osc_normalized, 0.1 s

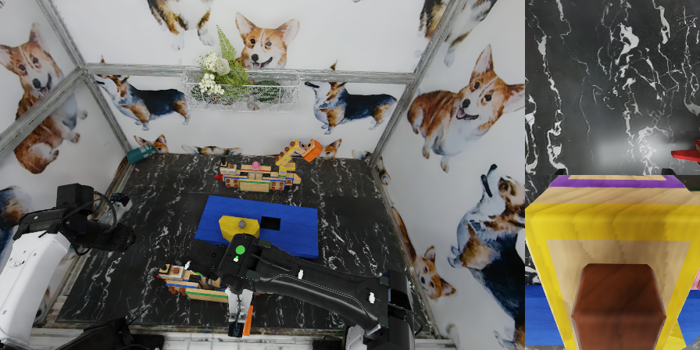R 146 -18 186, 28 -2 -96, 9 100 0, 32. L 249 342 167, 37 -6 -93, -15 -99 0, 53. Camera -49 -51 803, 65 0 -76, 2 -100 2

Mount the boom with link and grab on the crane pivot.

[0.001, 0.005, 0.007, 0.000, 0.000, 0.000, 1.00, 0.000, 0.000, 0.000, 0.000, 0.000, 0.000, -0.16]
